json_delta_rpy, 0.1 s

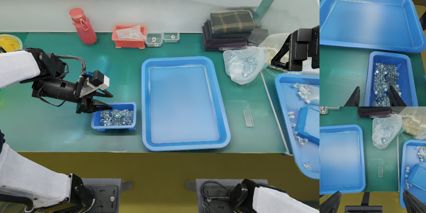R 272 -279 307, 45 0 -89, -1 -100 0, 92. L 289 174 85, 4 -78 -62, -99 -12 8, 41. Camera 59 3 557, 41 0 -91, 1 -100 0

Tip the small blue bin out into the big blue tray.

{"left": {"position": {"x": 0.4, "y": -1.4, "z": -2.3}, "rotation": {"roll": -0.4, "pitch": -0.1, "yaw": -1.2}, "grip": 0.44}}
